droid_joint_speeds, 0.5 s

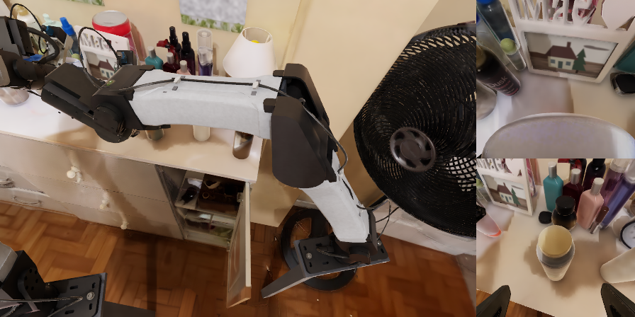R joints 64 131 118 -49 49 55, 349 113 158, 81 -6 -58, -7 -100 -1, 91. L joints 3 112 74 -4 14 13, 527 297 106, 74 -21 -64, -28 -96 0, 71. Camera -82 5 557, 55 -18 -82, -18 -98 9

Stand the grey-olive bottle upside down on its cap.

[0.00, 0.00, 0.00, 0.00, 0.00, 0.00, 0.01, 0.00, 0.01, -0.01, -0.01, -0.01, 0.00, 0.00]
